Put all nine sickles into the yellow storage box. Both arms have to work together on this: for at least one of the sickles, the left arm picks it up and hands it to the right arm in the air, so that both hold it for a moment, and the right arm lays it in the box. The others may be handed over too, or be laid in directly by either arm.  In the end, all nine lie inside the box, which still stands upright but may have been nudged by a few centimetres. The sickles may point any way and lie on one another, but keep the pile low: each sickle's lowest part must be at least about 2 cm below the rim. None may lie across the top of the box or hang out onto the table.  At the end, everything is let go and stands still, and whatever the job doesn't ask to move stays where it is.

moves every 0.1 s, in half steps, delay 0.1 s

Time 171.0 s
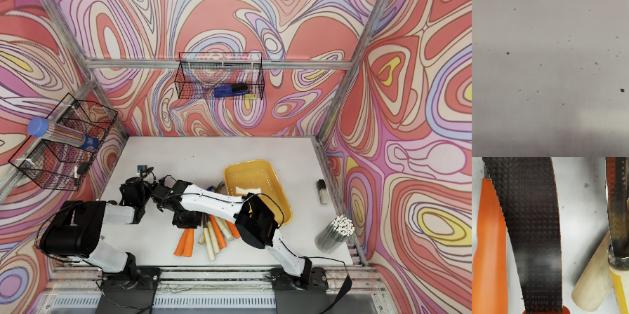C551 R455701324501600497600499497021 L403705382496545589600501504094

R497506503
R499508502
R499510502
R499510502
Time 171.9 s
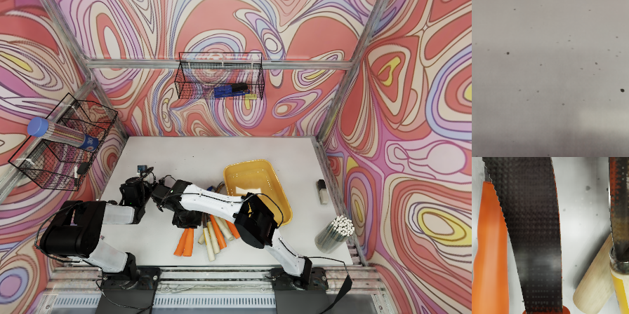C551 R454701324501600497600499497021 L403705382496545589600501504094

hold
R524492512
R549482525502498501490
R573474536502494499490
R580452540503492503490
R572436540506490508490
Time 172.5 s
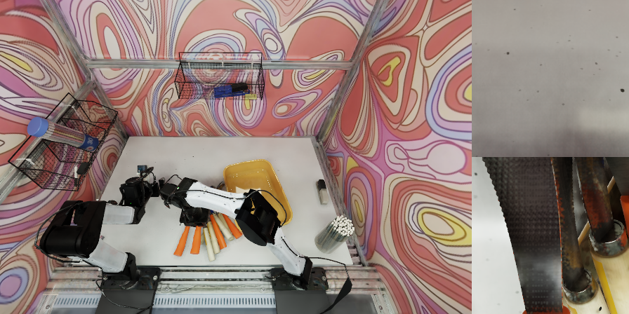C551 R462703328505600494600495496021 L403705382496545589600501504094

R575442536506486508490
R580456536507484506490
R584466535505484503490
R581472538505482503490
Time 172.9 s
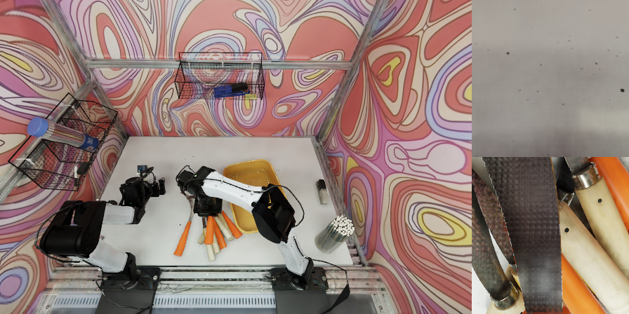C551 R474698334503600495600497500021 L403705382496545589600501504094

R580476540507482504490
R579478538507480504490
R581480538507480504490
R580480540509480504490
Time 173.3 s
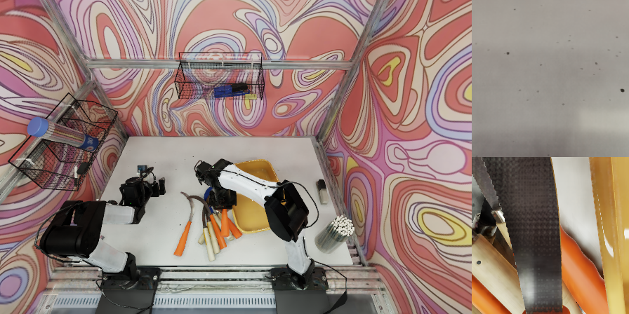C551 R488697341504600494600497505021 L403705382496545589600501504094

R579482538510480503490
R581482538510480503490
R581482538508480502490
R579484538508480502490
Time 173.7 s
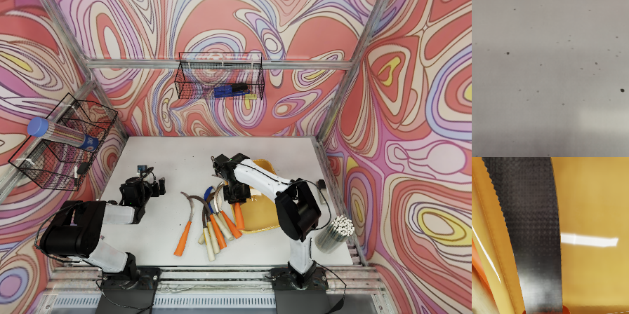C551 R500697347503600494599497511021 L403705382496545589600501504094

R581484538508482502490
R581486536508482502490
R580484536508482502490
R578498533508484500490
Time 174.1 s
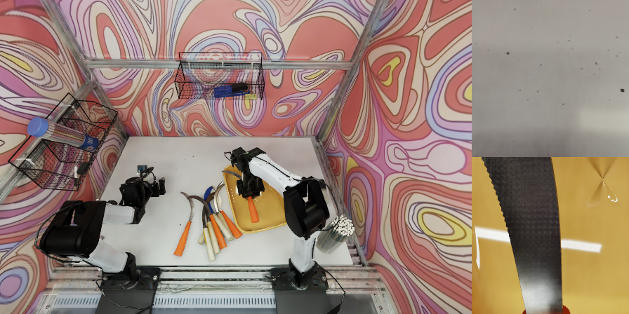C551 R514697354503600495599498515021 L403705382496545589600501504094

R572512532508484500490
R566520526508486500490
R544538520508488502490
R523556514510490503490
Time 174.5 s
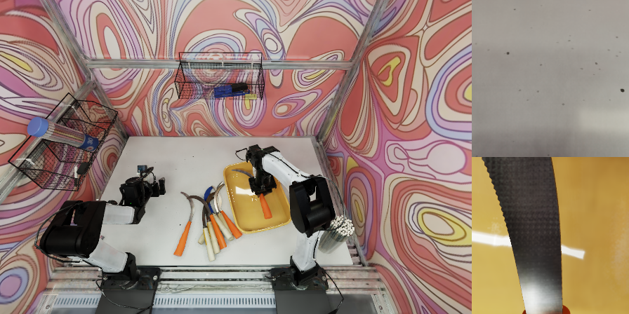C551 R526701358504600495598498519021 L403705382496545589600501504094

R510566511508492502490
R501550511508494502490
R500546515508496500490
R499542512508498500490
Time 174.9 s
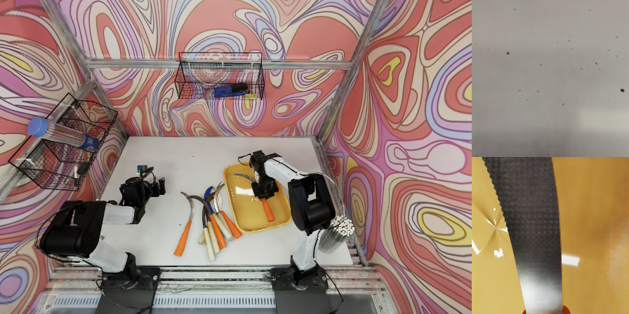C551 R528710359503600496597498522021 L403705382496545589600501504094

R500542506
R501538504
R501532502
R501526502
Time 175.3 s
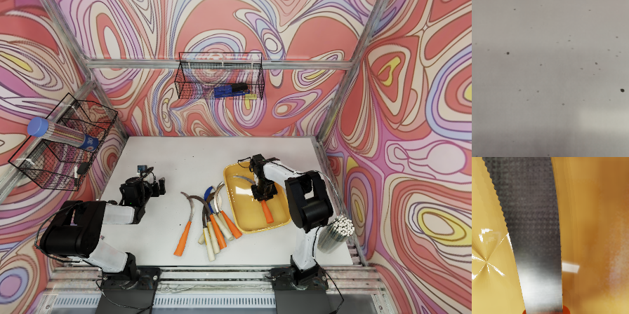C551 R528716360503600498597498523021 L403705382496545589600501504094

R502524501
R502522501
R502522499
R503522497
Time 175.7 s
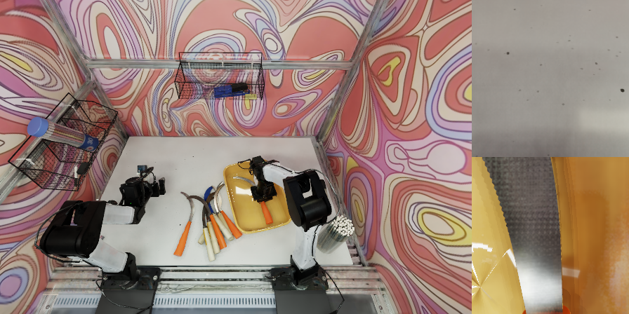C551 R528719360503600499597498523021 L403705382496545589600501504094

R503516497
R503510497
R503506497
R503504495
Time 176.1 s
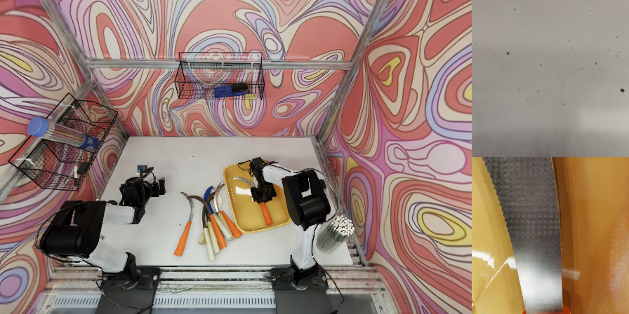C551 R528721361502600499597498523021 L403705382496545589600501504094

R503504495
R503504495
hold
hold
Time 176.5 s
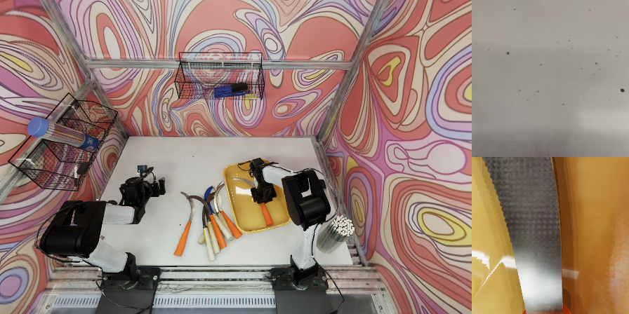C551 R528722360503600499597497523021 L403705382496545589600501504094

hold
R501500496500498500514
R501498496500498500513
R501498496498498499511
R495500497
R494500498
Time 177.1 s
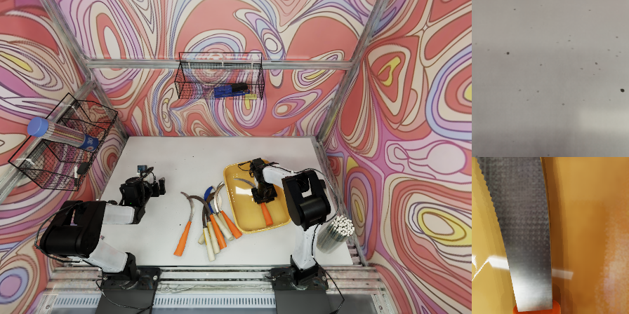C551 R529722360505600500597495523031 L403705382496545589600501504094

R494500498
R496468499
R496436499
R496390501
R494352509505502503500
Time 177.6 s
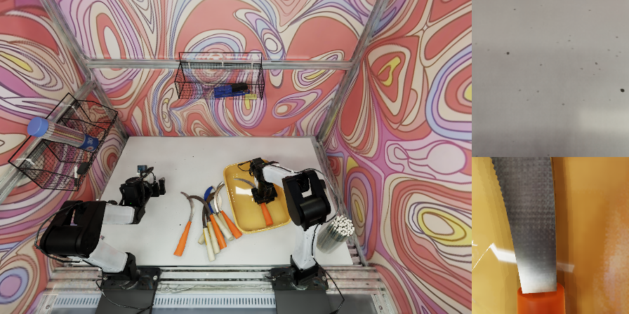C551 R529719359505600497597496524031 L403705382496545589600501504094

R476338498505506503500
R462342480501512502500
R443388458496514501500
R430428444491518502500
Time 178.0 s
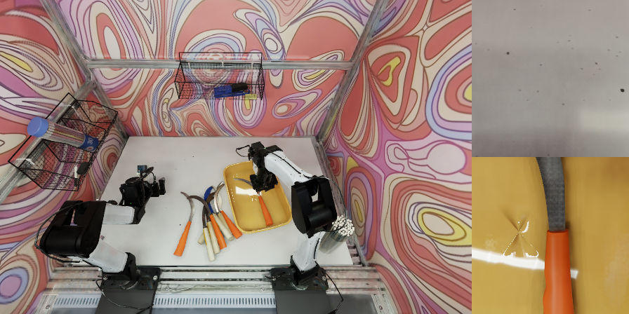C551 R524697362502600502597498523031 L403705382496545589600501504094

R427452441491520502500
R450464462496520501500
R447468474501522502500
R439474473503524503500
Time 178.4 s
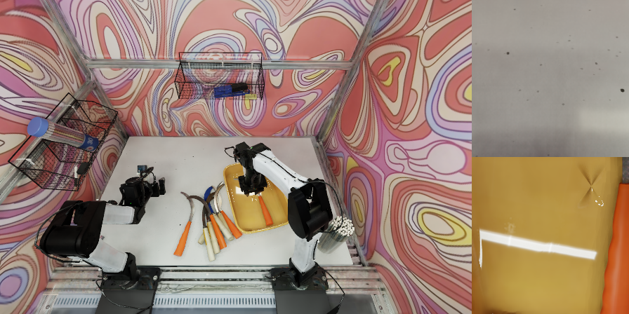C551 R513691354501600497598499519031 L403705382496545589600501504094

R423476469503524505500
R435478479503520505500
R437482481501522504500
R435488481499526502500
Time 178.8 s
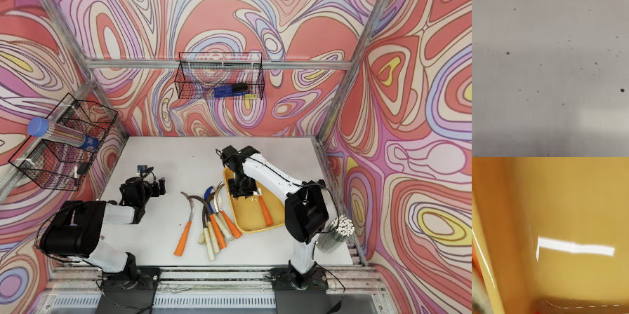C551 R502689349499600498599501514031 L403705382496545589600501504094

R422490475499526502500
R436490477501520502500
R438488477501522502500
R435488479501526502500
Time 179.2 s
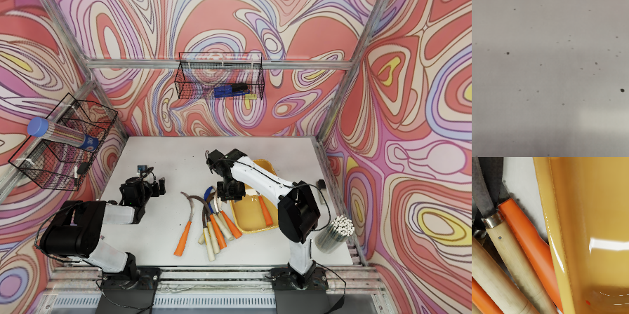C551 R492688345498600497600503507031 L403705382496545589600501504094

R419488477501528504500
R433490478501522502500
R436490477499522502500
R433488478499524502500
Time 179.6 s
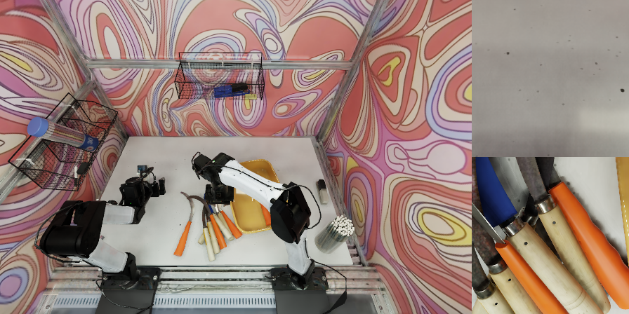C551 R481688340496600498600504500031 L403705382496545589600501504094

R422488475501524502500
R438492475499520502500
R439492473499520502500
R436492475499520502500
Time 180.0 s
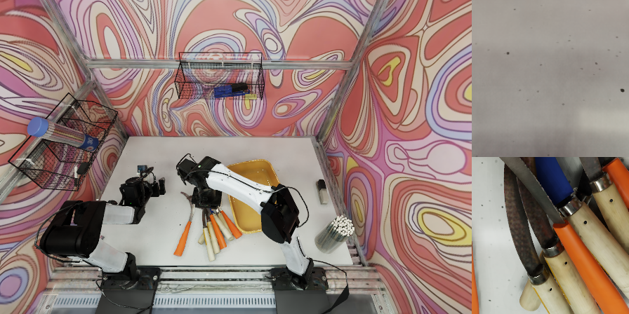C551 R470687336494600498600506494031 L403705382496545589600501504094

R426490474501520502500
R438492475500516500500
R450494476499516498500
R461494483499516498500
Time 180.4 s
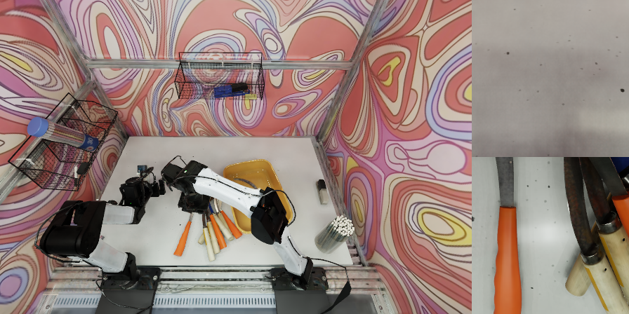C551 R458686332491600498599508489031 L403705382496545589600501504094

R465494484501514498500
R469496484501512498500
R475496485501510498500
R480498489501510498500
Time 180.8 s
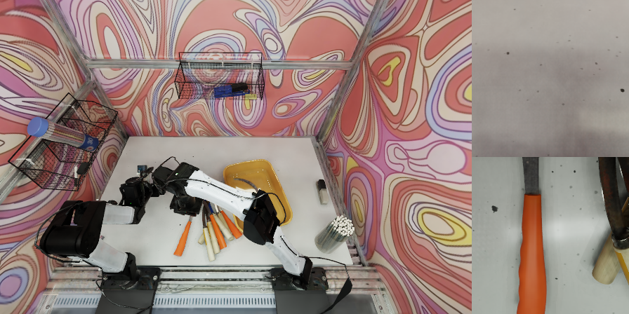C551 R453685330491600498598509485031 L403705382496545589600501504094

R483498493501510498500
R483498493501508498500
R482498491501508498500
R482498491501506498500
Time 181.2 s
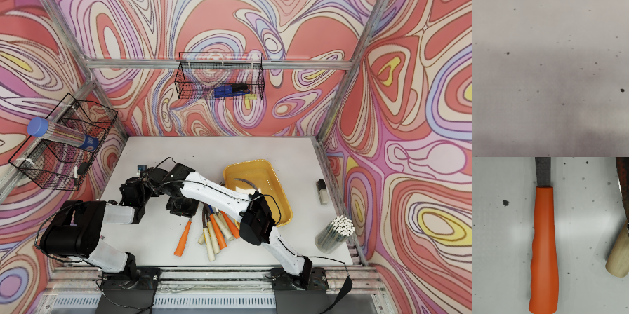C551 R450685329491600498598509483031 L403705382496545589600501504094

R487500493501506496500
R493500494501506496500
R499502496501506496500
hold
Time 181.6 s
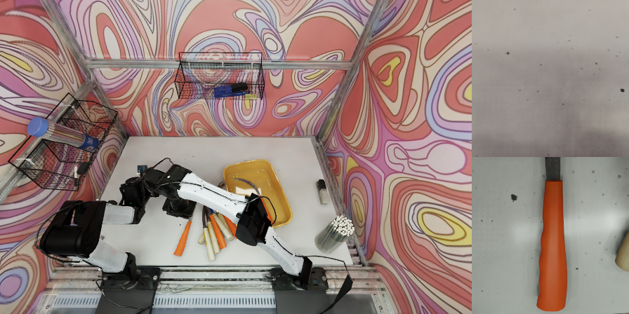C551 R448685328491600498598509482031 L403705382496545589600501504094

hold
hold
hold
hold
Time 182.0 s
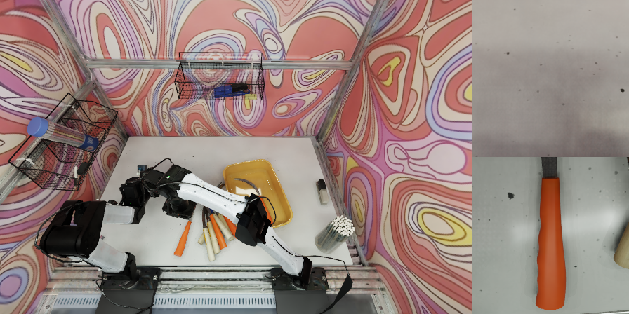C551 R448685328491600498598508480031 L403705382496545589600501504094

R501500504
R501500504
R501500504
hold
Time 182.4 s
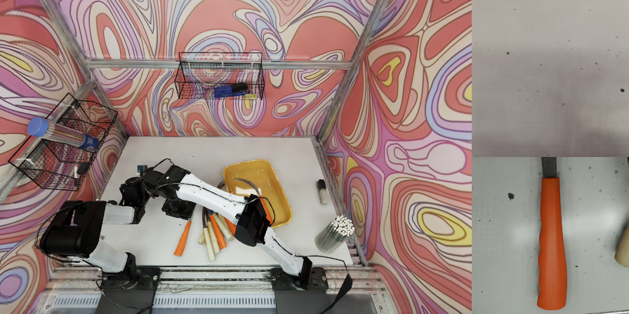C551 R448685328492600498598508480031 L403705382496545589600501504094

hold
hold
hold
R496526499499498498512
